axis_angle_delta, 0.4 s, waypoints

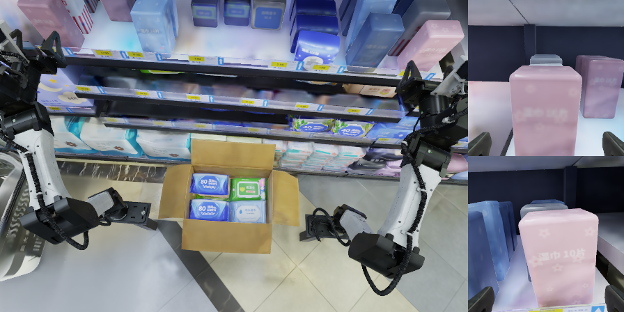R 335 -490 482, 99 -7 13, -6 -100 -4, 93. L 344 505 498, 98 0 18, 0 -100 1, 93. Camera -149 -21 966, 39 1 -92, 7 -100 2

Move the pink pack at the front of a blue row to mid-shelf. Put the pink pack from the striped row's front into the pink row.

right position: 0.2 -1.4 1.1; rotation: -0.36 -0.61 0.70 4.7; gripper: 9.4
left position: 0.0 0.0 0.0; rotation: 0.52 -0.85 0.00 0.1; gripper: 9.4
